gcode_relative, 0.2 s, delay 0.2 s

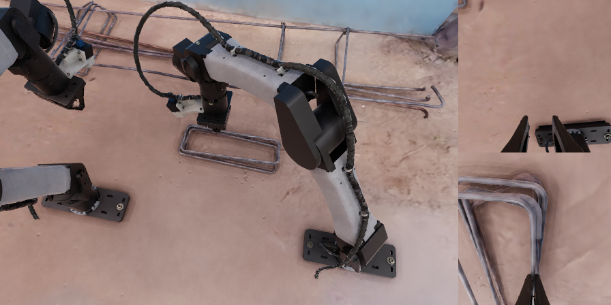R 237 39 51, -11 -5 -99, 99 0 -11, 4. L 190 359 138, 8 4 -100, -20 -98 -6, 27. Camera -100 -58 713, 38 7 -92, 19 -98 0

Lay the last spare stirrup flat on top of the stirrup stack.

T1 G91 G1 X-0.8 Y-2.1 Z-6.1 A0.0 B0.0 C0.0 S0.0
T2 G91 G1 X0.0 Y0.0 Z0.0 A0.0 B0.0 C0.0 S27.5
